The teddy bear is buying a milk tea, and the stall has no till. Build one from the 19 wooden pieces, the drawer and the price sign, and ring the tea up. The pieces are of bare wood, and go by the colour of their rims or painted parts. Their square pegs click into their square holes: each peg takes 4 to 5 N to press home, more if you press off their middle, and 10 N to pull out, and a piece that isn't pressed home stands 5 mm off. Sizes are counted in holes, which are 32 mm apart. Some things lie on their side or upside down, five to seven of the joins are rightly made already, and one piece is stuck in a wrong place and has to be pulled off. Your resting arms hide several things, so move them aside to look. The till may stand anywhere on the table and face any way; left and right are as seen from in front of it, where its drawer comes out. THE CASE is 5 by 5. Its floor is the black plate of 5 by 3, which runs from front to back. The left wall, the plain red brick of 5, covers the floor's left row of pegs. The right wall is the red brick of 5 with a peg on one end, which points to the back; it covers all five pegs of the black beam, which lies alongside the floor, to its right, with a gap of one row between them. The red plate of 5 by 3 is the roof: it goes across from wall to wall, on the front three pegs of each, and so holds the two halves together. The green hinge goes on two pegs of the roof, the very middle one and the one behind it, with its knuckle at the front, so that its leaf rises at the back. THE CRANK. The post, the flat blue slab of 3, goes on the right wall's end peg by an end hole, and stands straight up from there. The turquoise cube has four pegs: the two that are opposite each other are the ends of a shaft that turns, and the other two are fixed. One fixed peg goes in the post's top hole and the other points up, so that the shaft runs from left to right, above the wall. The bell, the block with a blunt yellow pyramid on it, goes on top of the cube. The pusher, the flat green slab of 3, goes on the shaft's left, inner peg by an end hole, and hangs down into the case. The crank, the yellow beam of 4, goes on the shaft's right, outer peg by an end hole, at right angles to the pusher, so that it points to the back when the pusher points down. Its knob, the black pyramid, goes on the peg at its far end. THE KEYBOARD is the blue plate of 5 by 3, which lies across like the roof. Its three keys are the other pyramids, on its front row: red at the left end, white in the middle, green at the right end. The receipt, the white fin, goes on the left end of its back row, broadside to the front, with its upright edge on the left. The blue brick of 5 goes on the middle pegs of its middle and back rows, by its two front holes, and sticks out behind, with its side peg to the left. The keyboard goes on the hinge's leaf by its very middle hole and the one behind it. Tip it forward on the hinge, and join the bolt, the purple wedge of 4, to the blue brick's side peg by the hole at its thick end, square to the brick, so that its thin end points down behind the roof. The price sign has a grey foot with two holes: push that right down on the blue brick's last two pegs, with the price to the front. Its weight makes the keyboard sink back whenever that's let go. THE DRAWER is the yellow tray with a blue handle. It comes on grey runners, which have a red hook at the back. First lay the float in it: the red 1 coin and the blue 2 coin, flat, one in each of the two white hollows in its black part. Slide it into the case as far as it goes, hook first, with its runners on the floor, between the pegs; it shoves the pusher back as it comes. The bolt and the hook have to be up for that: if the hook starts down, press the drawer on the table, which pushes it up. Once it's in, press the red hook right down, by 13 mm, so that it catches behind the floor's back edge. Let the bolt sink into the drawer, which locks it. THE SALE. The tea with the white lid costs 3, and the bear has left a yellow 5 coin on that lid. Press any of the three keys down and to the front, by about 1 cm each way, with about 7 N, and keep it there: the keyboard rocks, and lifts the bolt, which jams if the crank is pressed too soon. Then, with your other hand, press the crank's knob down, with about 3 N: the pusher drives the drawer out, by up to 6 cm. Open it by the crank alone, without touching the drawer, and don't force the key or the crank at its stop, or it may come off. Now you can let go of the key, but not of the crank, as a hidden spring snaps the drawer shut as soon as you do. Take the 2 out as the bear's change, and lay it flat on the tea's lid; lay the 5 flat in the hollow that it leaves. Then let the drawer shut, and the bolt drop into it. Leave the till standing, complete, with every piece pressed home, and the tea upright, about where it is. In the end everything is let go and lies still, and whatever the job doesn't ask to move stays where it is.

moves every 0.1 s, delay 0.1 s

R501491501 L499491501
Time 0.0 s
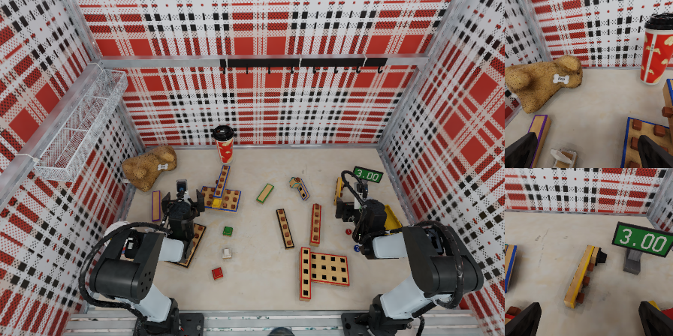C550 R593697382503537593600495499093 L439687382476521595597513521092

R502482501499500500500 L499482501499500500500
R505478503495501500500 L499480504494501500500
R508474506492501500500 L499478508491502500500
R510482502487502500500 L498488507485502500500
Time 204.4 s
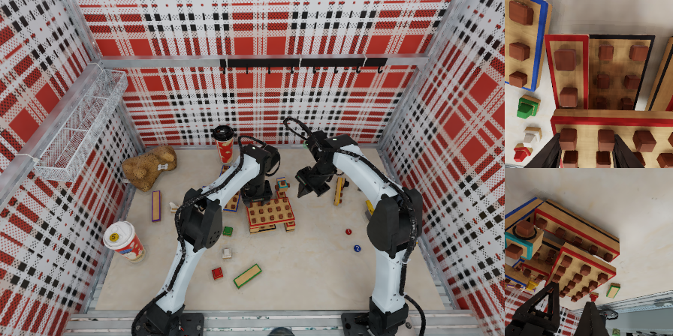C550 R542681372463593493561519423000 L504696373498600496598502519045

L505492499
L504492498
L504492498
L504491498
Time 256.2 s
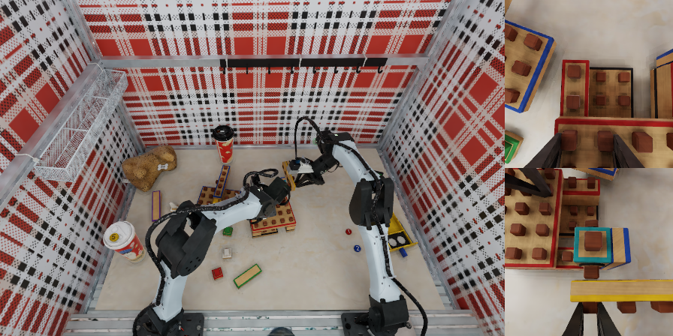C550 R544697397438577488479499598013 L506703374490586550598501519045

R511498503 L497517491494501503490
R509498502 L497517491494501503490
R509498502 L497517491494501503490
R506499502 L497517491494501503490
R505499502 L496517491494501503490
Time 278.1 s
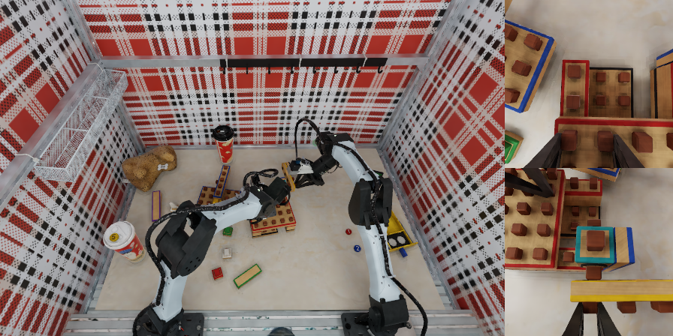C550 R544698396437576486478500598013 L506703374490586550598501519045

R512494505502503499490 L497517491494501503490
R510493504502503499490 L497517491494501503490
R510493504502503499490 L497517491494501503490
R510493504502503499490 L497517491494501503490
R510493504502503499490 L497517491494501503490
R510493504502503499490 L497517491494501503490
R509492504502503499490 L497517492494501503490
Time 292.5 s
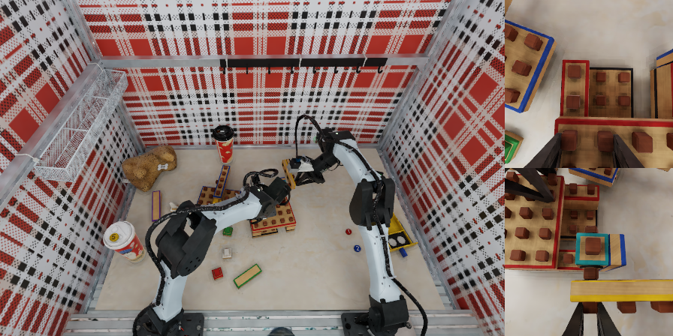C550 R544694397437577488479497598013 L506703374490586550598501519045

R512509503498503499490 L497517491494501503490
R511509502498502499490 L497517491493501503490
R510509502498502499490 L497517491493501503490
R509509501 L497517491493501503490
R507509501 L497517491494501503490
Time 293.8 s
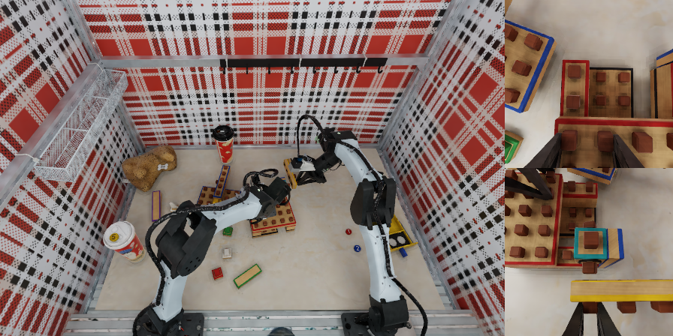C550 R545694397437577489480497598013 L506703374490586550598501519045

R505509500 L497517491494502503490
R505509500 L497517491493501503490
R505509500 L497517491493501503490
R505509500 L497517491494501503490
R505509500 L497517491494502503490
R505509500 L497517491493501503490
R504508500 L497517491493501503490
R502506500 L497517491493501503490
R501503500 L497517491494501503490
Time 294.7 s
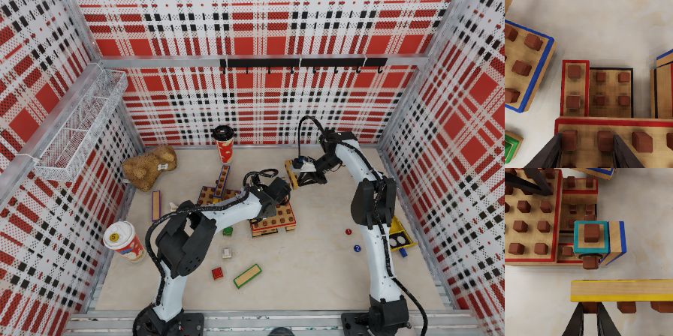C550 R546696397437577488481499598013 L506703374490586550598501519045

R500502500 L497517491494502503490
L497517491494501503490
L497517491493501503490
L497517491493501503490
L497517491493501503490
L497517491494501503490
L497517491494501503490
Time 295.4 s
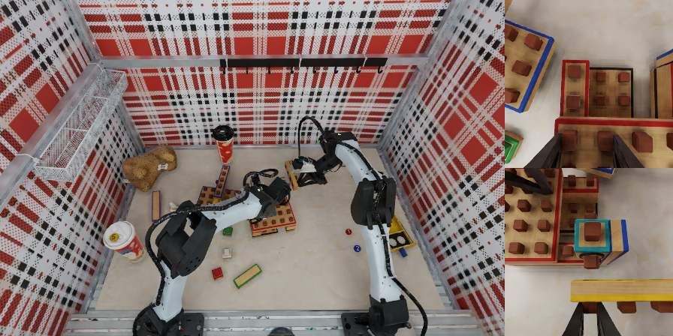C550 R546697397437577488481500598013 L506703374490586550598501519045

L497517491494501503490
L497517491493501503490
L497517491493501503490
R501500500501500500490 L497517491493501503490
R501500500502500500490 L497517491494501503490
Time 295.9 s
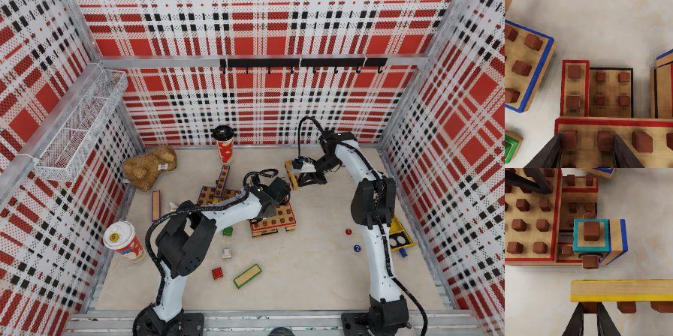C550 R546697397437577488481499598013 L506703374490586550598501519045

R501498501504500500490 L497517491494501503490
R500492503508500501490 L497517491494501503490
R500486505511500502490 L497517491493501503490
R500478507513500502490 L497517491493501503490
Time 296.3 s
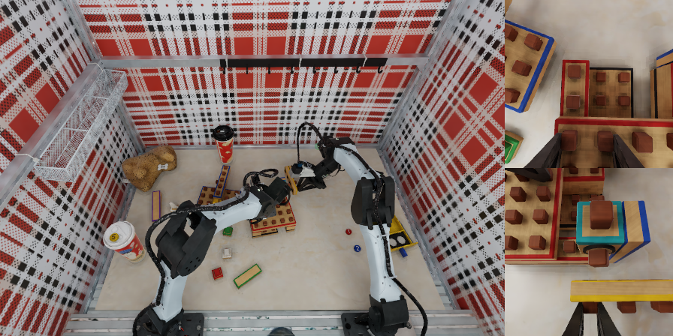C550 R546703395437576486480502598013 L506703374490586550598501519045

R499473510515500502490 L497517492494501503490
R499473511515500502490 L497517491494501503490
R500476509514501502490 L497517491493501503490
R500478508514501502490 L497517491493501503490
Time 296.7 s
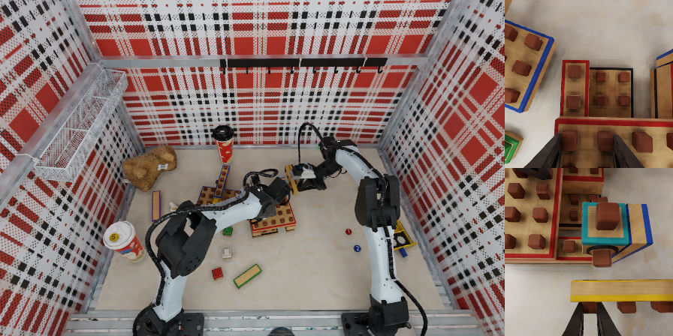C550 R546702395436577491480495598013 L506703374490586550598501519045

R500479508514501503490 L497517491493501503490
R500477510514501503490 L497517491494501503490
R500477511514501503490 L497517491494501503490
R500476511514501503490 L497517491494501503490
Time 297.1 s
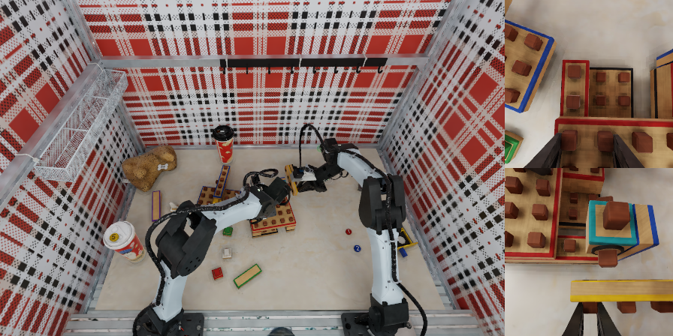C550 R546703395435576497480487597013 L506703374490586550598501519045

R500476510514501503490 L497517491493501503490
R500476510514501503490 L497517491493501503490
R500476510514501503490 L497517491493501503490
R500476511514501503490 L497517491494501503490
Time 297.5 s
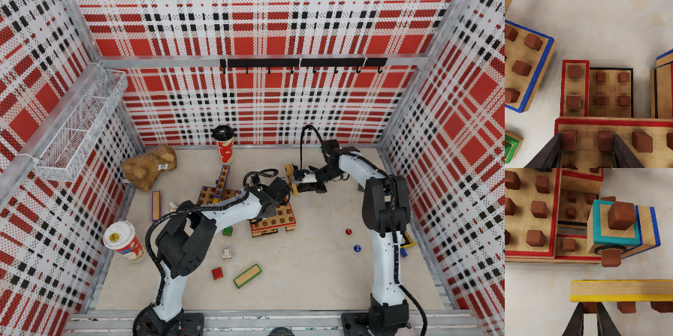C550 R546703395435576502481481596013 L506703374490586550598501519045

R500476510512500503490 L497517491494501503490
R500476510510500503490 L497517491494501503490
R500476509509501502490 L497517491493501503490
R500476507507501502490 L497517491493501503490
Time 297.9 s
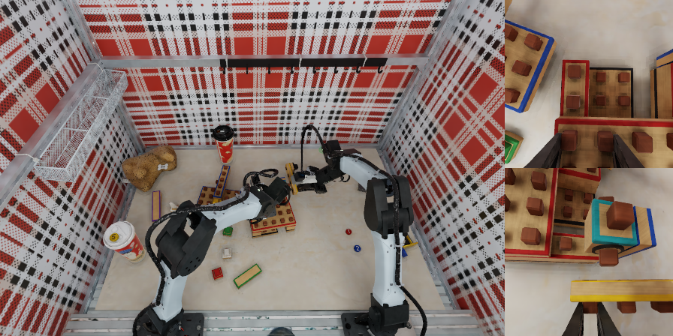C550 R547703396434575505481477595013 L506703374490586550598501519045

R500477506507501502490 L497517492494501503490
R500476506506501502490 L497517491494501503490
R500476506506501502490 L497517491493501503490
R500476505506501502490 L497517491493501503490
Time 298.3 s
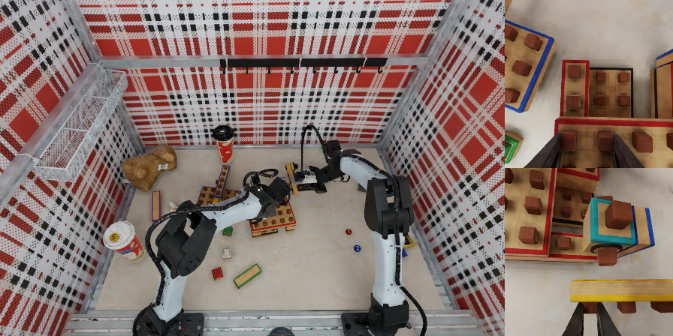C550 R547703396434575506481476595013 L506703374490586550598501519045

R500476505506501502490 L497517491493501503490
R500476505506501502490 L497517491494502503490
R500476505506501502490 L497517491494501503490
R500477505506501502490 L497517491493501503490
R500479505505501502490 L497517491493501503490
R500487504503500502490 L497517491494501503490
R500495502 L497517491494502503490
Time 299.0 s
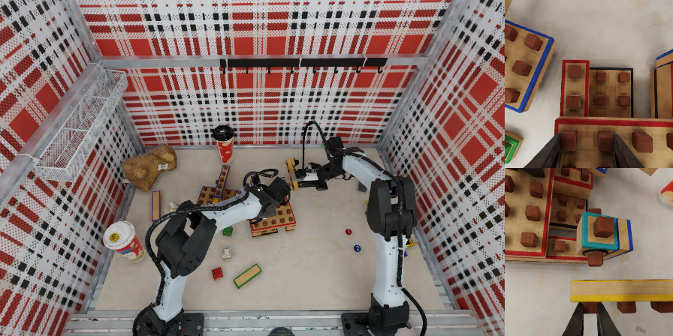C550 R547698397434574509481471594013 L506703374490586550598501519045

R499497502 L497517491493501503490
R499497501 L497517491493501503490
R498497501 L497517491493501503490
R498497501 L497517491494501503490
R498497501 L497517491494502503490
R498497501 L497517491493501503490
R498497501 L497517491493501503490
R498497501 L497517491493501503490
R499497502 L497517491494502503490
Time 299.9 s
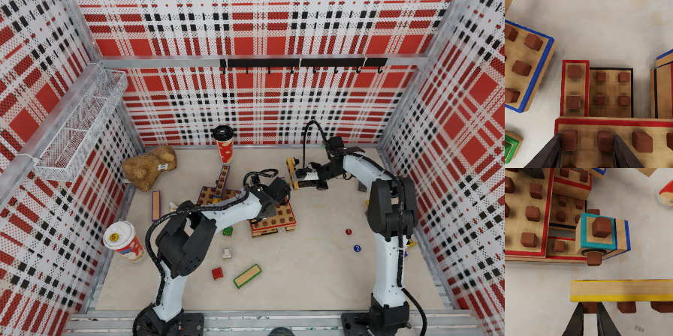C550 R547697397433574510481471594013 L506703374490586550598501519045

R499498502 L497517491494502503490
R500499501 L497517491493502503490
L497517491493501503490
L497517491493501503490
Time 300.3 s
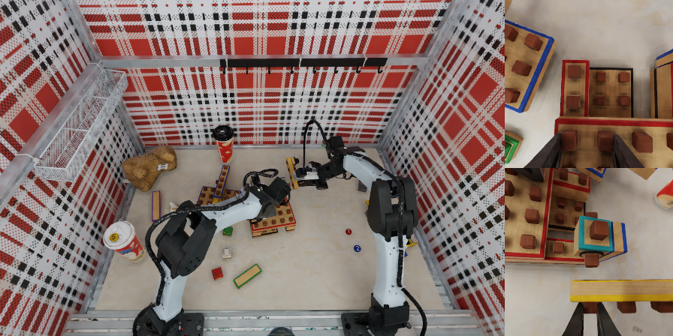C550 R546697397432573510481470594013 L506703374490586550598501519045

L498517491493502503490
R500500501498500499490 L498517491494502503490
R500501500497500499490 L498517491494502503490
R500501501495500499490 L497517491493502503490
R501507498492500498490 L497517491493501503490
R501512497490500498490 L497517491493501503490
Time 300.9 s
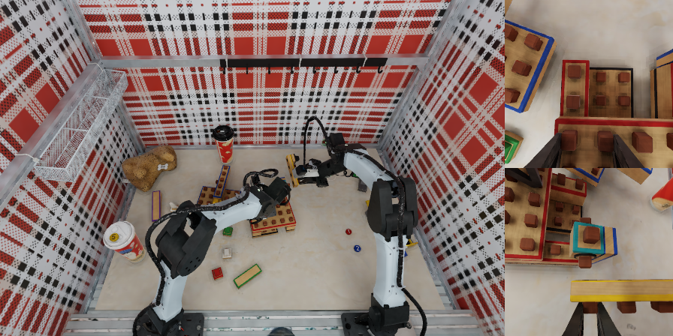C550 R546693398432573510481470594013 L506703374490586550598501519045

R501516495489500497490 L498517491493502503490
R501518494488500497490 L498517491494502503490
R501517494488500497490 L498517491494502503490
R500516494488500497490 L498517491493502503490
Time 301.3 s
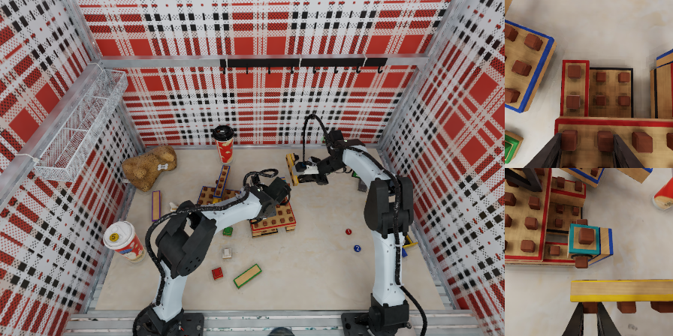C550 R546693399433574506481475595013 L506703374490586550598501519045

R501516493488500497490 L497517491493501503490
R501516493488500497490 L497517491493501503490
R500516493488500497490 L497517491493502503490
R500516493489500497490 L497517491494502503490
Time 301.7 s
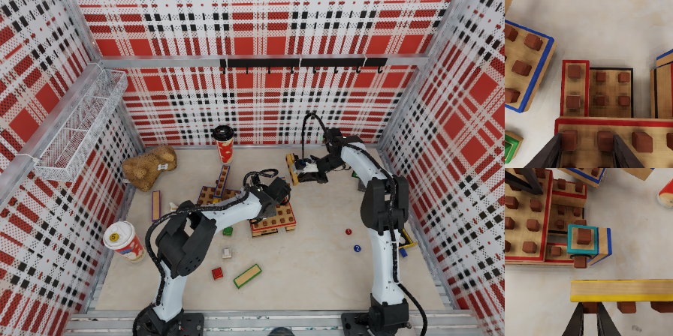C550 R546692400434575501481481596013 L506703374490586550598501519045

R500516492491500497490 L498517491494502503490
R501516492492500497490 L498517491493502503490
R501516494494500497490 L497517491493501503490
R501516496495500498490 L497517491493501503490
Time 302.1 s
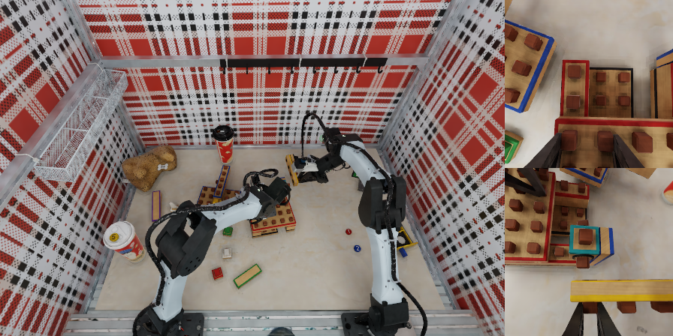C550 R546692399434575499481485597013 L506703374490586550598501519045

R501516497495500498490 L498517491493502503490
R501516497495500498490 L498517491494502503490
R500516496495500498490 L498517491494502503490
R500516497495500498490 L497517491493502503490
R500516497495500498490 L497517491493501503490
R500516497495500498490 L497517491493501503490
R500516497496500498490 L498517491493502503490
R500516497496500498490 L498517491494502503490
R500514497496500498490 L498517491494502503490
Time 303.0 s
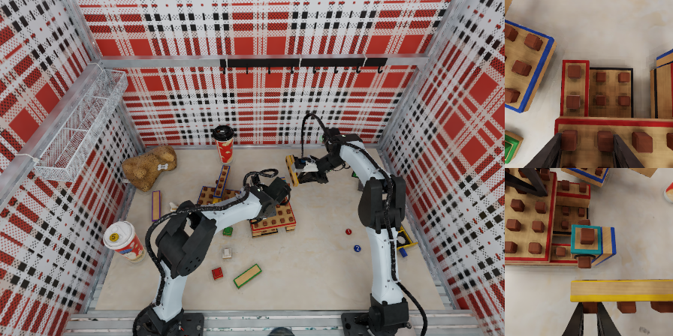C550 R546693399434575498481486597013 L506703374490586550598501519045

R500513497496500498490 L497517491493502503490
R501513497496500498490 L497517491493501503490
R501512498497500498490 L497517491493501503490
R501511498497500498490 L498517491493502503490
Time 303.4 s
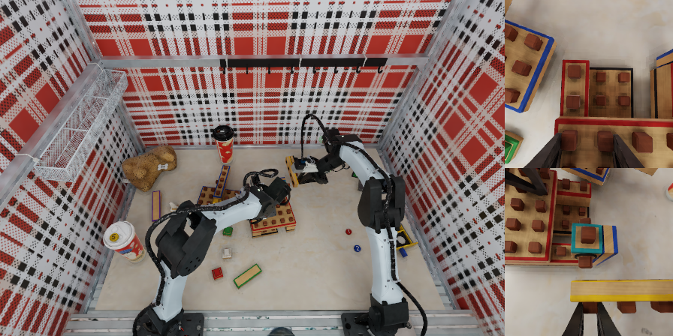C550 R546694398434575497481487597013 L506703374490586550598501519045

R501510498497500498490 L497517491494502503490
R501510498497500498490 L498517491494502503490
R501510498497500498490 L498517491493502503490
R500511498497500498490 L497517491493501503490
R501511498497500498490 L497517491493501503490
R501510498 L497517491493502503490
R501507499 L498517491494502503490
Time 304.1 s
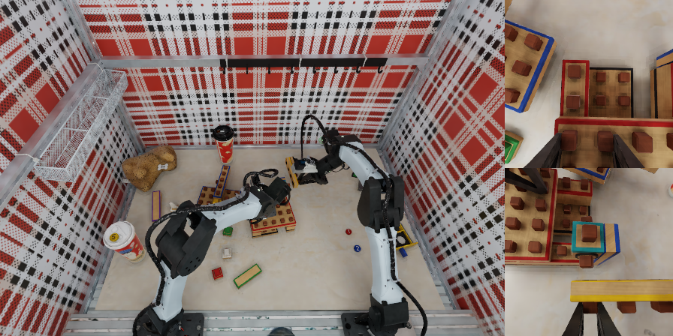C550 R546695398434575497481488597013 L506703374490586550598501519045

R501506499 L498517491494502503490
R501506499 L498517491493502503490
R502507499 L497517491493501503490
R502507499 L497517491493501503490
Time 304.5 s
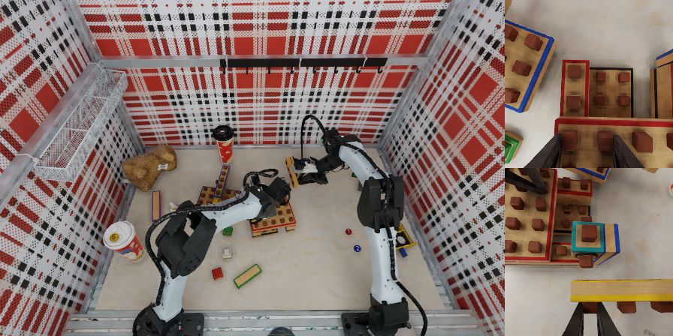C550 R546695398434575496481488597013 L506703374490586550598501519045

R501507499 L498517491493502503490
R501507499499500498490 L497517491494502503490
R501507499500500499490 L498517491494502503490
R502507499502500499490 L497517491493502503490
R502508499504500499490 L497517491493501503490
R501504499506500500490 L497517491493501503490
R501495502509501500490 L498517491493502503490
R500485505512501501490 L498517491494502503490
